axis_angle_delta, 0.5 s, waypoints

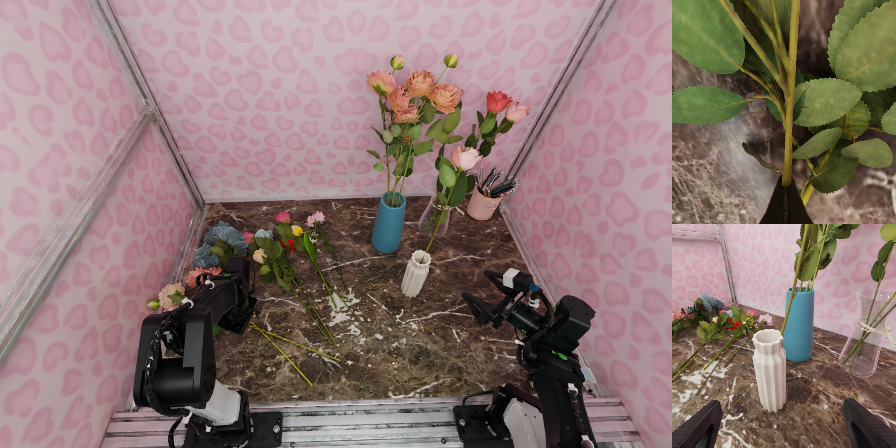R 251 -272 205, 78 61 -10, 62 -79 0, 89. L 253 341 24, 6 19 -98, 94 -33 0, 1. Camera -96 71 876, 63 -1 -77, -3 -100 -1

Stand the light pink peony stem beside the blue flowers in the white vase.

right position: 0.0 0.0 0.0; rotation: 0.37 0.37 0.85 0.1; gripper: 8.9
left position: -1.3 -0.3 4.3; rotation: 0.92 -0.39 -0.04 7.2; gripper: 0.0
